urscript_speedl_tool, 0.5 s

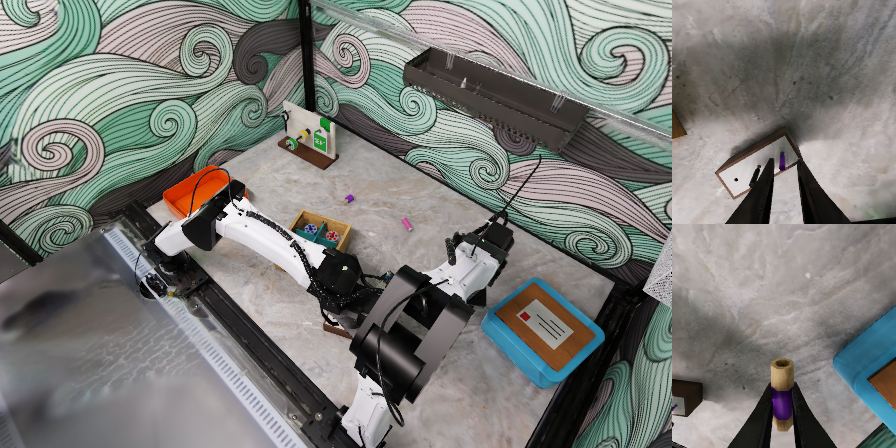R 248 730 394, 4 97 25, 98 0 -17, 20. L 56 758 348, 27 94 21, 64 -1 -76, 26. Camera 821, 0 77 64, 100 0 0

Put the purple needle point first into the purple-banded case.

speedl(in_tool([0.000, 0.000, 0.000, 0.00, 0.00, 0.00]), a=5) # right
rq_move(233) # right
speedl(in_tool([0.001, -0.001, 0.002, 0.00, 0.00, 0.00]), a=5) # left
rq_move(185) # left
